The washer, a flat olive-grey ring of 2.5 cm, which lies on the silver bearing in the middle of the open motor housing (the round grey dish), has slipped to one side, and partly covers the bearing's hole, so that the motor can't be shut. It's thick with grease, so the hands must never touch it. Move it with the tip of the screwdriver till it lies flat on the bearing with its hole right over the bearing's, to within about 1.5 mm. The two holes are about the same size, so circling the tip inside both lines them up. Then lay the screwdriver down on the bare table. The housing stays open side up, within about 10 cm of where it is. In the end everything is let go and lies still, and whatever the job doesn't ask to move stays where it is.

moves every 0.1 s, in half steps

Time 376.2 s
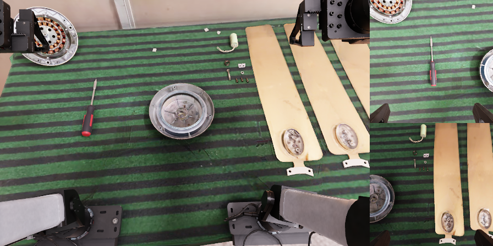C563 R562570333499586551600499503095 L425573329498589546600500504095

L502530503507500501467
L503560505512498500467
L502574508516498500483
L500564521526496502500
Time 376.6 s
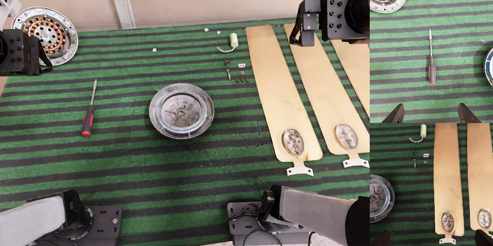C563 R562570333499586551600499503095 L426585326499590544600499505062

L497558536534496504500
L498556538536498503500
L499556539536498503500
L500554541539498504500
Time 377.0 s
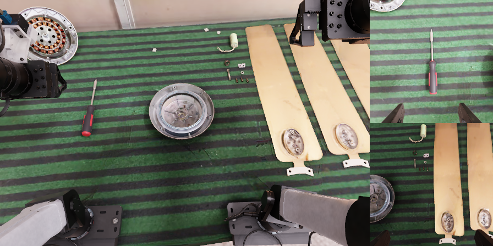C563 R562570333499586551600499503095 L426599326497585552600499507062

L502550540538498502500
L501550538538498502500
L500548541539498504500
L501546538538498502500
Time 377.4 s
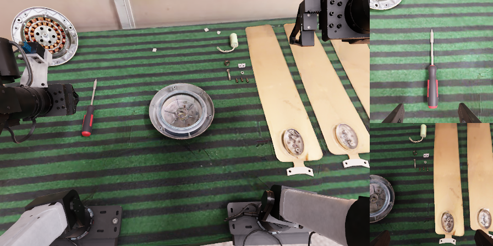C563 R562570333499586551600499503095 L426614327496580560600499508062

L501548538538500502500
L499544539539498504500
L499540539539500504500
L500514537534500504500
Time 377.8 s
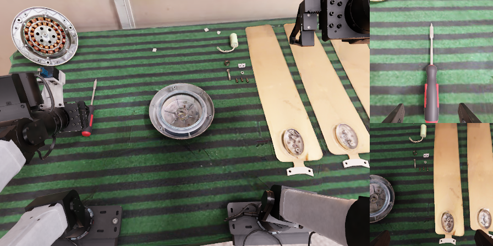C563 R562570333499586551600499503095 L427627328495575566600499509062

L498500538530500504500
L497498536524500503500
L498510526519500501500
L501516518514500501500
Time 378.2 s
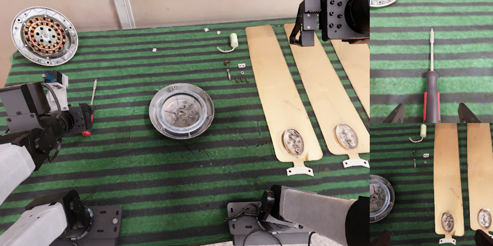C563 R562570333499586551600499503095 L426631330494570571600499510062

L501510518513500502500
L499504519513500502500
L501502518512502500500
L501504513512502500500
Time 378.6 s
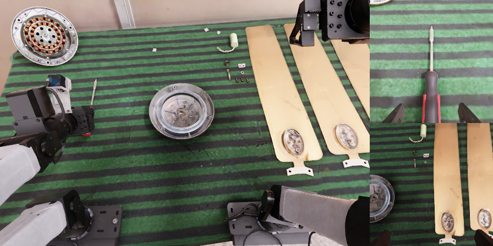C563 R562570333499586551600499503095 L427634331494569572600499509062

L500506512510500501500
L501504511510500501500
L500498512510500501500
L500494512510500501500
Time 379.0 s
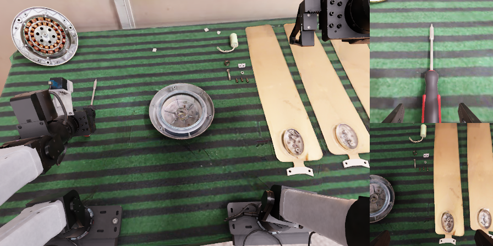C563 R562570333499586551600499503095 L426636331494568573600499509062

L501492511507502501500
L502494508507502501500
L502494508506502499500
L501494506
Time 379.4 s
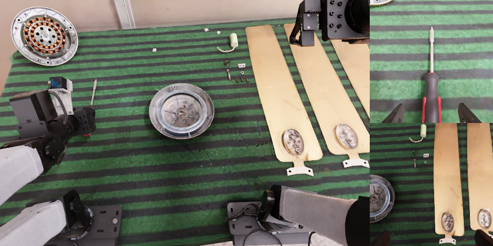C563 R562570333499586551600499503095 L426635332494567574600499509062

L501496506
L502498503
hold
hold
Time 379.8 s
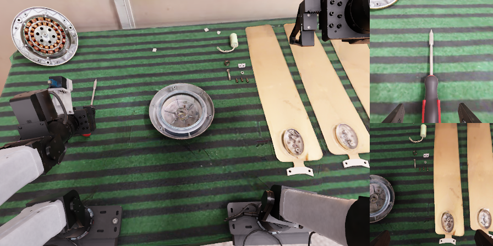C563 R562570333499586551600499503095 L427635332494565575600499509062

hold
hold
hold
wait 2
L499524498
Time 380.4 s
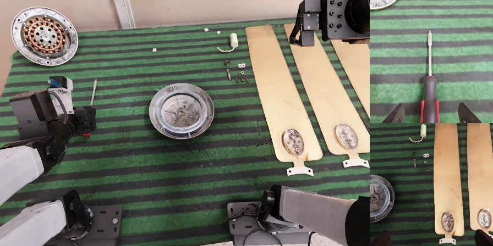C563 R562570333499586551600499503095 L427635333495565576600498508062

L496544497
L496544497
L494530506
L494508517512500505500
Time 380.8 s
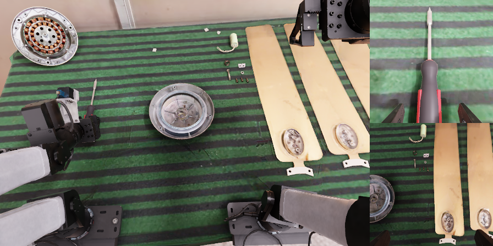C563 R562570333499586551600499503095 L427645330496569572600497509062

L494508517512500505500
L494508515509500504500
L494504515509500504500
L494498515509500504500
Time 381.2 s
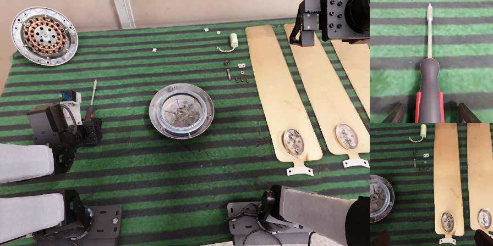C563 R562570333499586551600499503095 L427648331496568573600497509062

L495502512509500504500
L495508507506500503500
L496508505
L497510499
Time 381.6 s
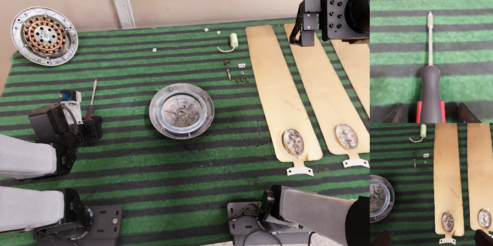C563 R562570333499586551600499503095 L427648333495564577600498508062

L499512494
L498514492
L500512491
L500514491493500499460
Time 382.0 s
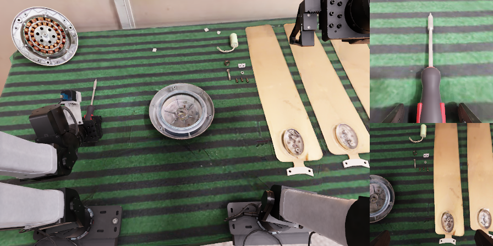C563 R562570333499586551600499503095 L426648333495563577600498508052

L500514491493500499460
L500512491493500499460
L500512491493500499472
L500512491493500499473
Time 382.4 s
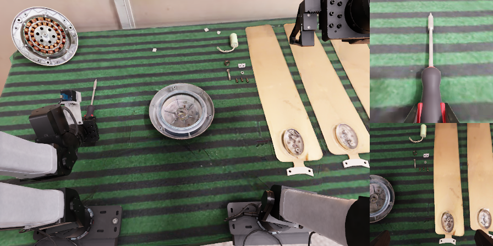C563 R562570333499586551600499503095 L426648333495563577600498508028

L500512491493500499473
L500512491493500499490
L500512491493500499490
L500512491494498501490
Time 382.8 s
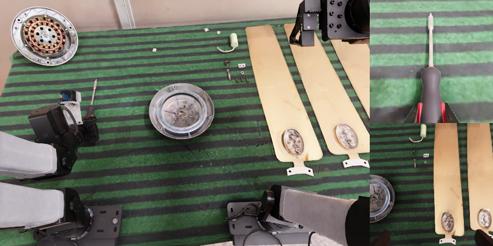C563 R562570333499586551600499503095 L426648333495563577600498508028

L500512491494498501490
L500512491493498499490
L500510491493500499490
L501510493493500499490
L502510492
L501508493
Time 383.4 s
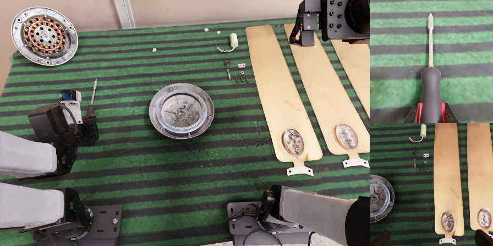C563 R562570333499586551600499503095 L426648334495563577600499508028

L501508493
L501508493
L501508493
L501508493
L501508493
L501508493
L501506493
L501506493
L501506493
L501500493500498500490
L501496493503498501490
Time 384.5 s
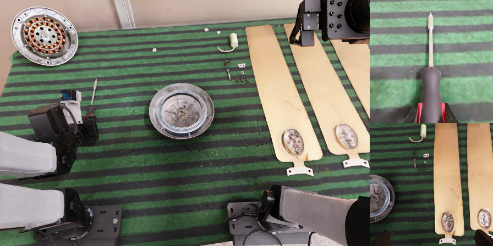C563 R562570333499586551600499503095 L426648333495564577600499508028

L507482501507498496490
L515468510510498490490
L525450525514498481490
L534436541518498471490
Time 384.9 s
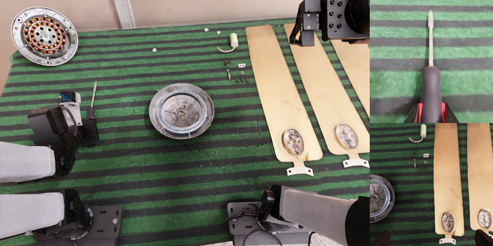C563 R562570333499586551600499503095 L428648331496567575599495510028

L541416557523498467490
L548400569528498464490
L553386576530500460490
L552374581537498459490
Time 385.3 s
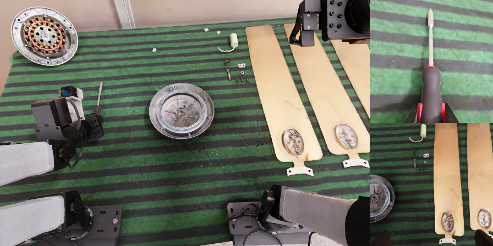C563 R562570333499586551600499503095 L434645332505571570597480514028

L535382579540498469490
L537376583540498469490
L543370581538500465490
L537372583542502472490
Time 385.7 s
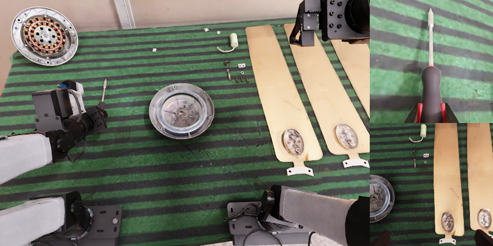C563 R562570333499586551600499503095 L439641334512572568592467518028

L526378579545502482490
L530382575540500478490
L544376579536500471490
L540372583541502475490
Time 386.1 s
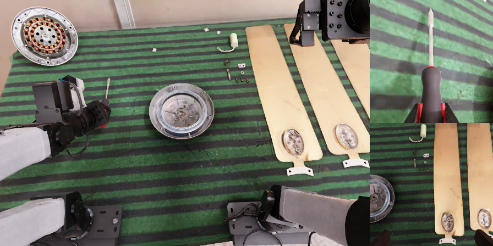C563 R562570333499586551600499503095 L442638335518573566588459522028

L529378580545502482490
L531382572538500479490
L545378573534500470490
L541374578538500474490
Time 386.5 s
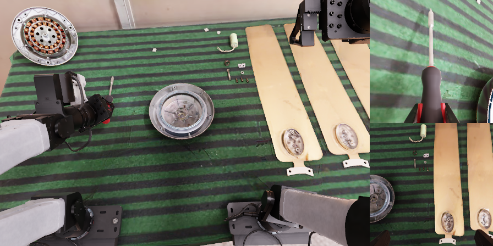C563 R562570333499586551600499503095 L446635336522574564584452526028

L531382577542502481490
L533386568536500478490
L547380568529500470490
L544376574536500473490
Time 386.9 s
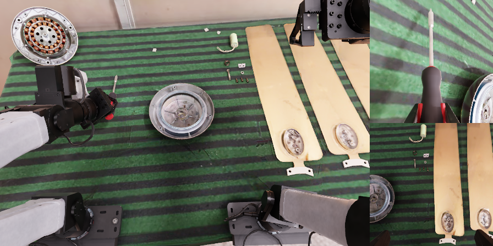C563 R562570333499586551600499503095 L449631337527575561579447530028

L550374573534498470490
L554380564526498465490
L561374560520496462490
L549380564525498468490
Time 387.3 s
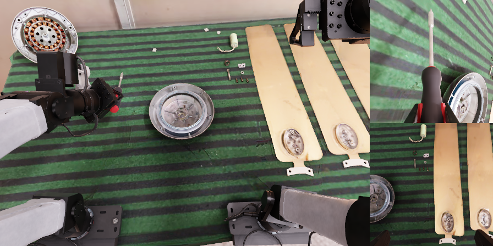C563 R562570333499586551600499503095 L455625338533575557572440536028

L551386559523498467490
L555390549517496465490
L566384548514496463490
L568374549513496461490
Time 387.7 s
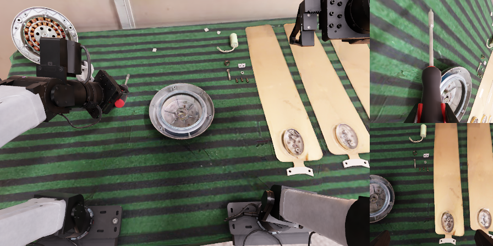C563 R562570333499586551600499503095 L460620338540576551563437545028

L568376544509494458490
L567380538506492458490
L569384533503492460490
L568386528501492461490
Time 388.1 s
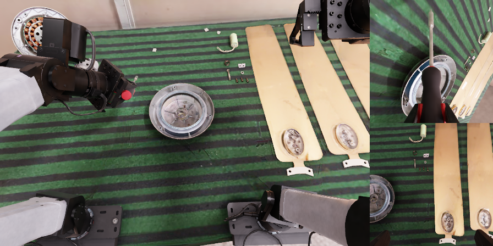C563 R562570333499586551600499503095 L467613336547577543552437557028

L568386528501492461490
L566388525499492462490
L567390522497490463490
L566390520496490463490
